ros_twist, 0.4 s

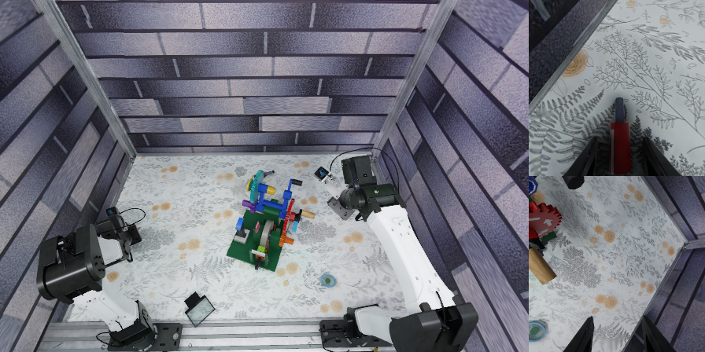R 316 -276 257, 55 -3 -83, 58 -71 41, 46. L 339 474 13, 64 32 -70, 44 -90 -1, 44. Camera -115 -36 903, 63 -1 -78, -2 -100 0

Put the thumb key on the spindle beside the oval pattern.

right_twist: {linear: {x: 0.000, y: 0.000, z: 0.000}, angular: {x: 0.00, y: 0.00, z: 0.00}}
right_gripper: {position: 0.047}
left_twist: {linear: {x: -0.001, y: 0.001, z: 0.003}, angular: {x: 0.01, y: 0.02, z: 0.01}}
left_gripper: {position: 0.000}
